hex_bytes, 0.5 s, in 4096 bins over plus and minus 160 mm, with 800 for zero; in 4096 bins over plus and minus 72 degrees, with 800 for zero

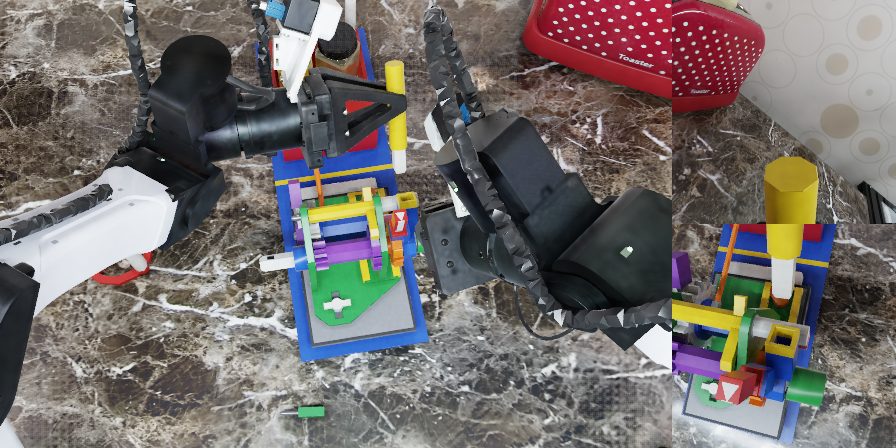R 94 644 243, -29 85 44, 93 13 35, 39. L 45 634 365, 98 6 21, 20 -60 -77, 15. Camera 853, -1 93 36, 100 1 0

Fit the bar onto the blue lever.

80A8067FC8008047FE94D73D7DC80280D7F17F0FFF
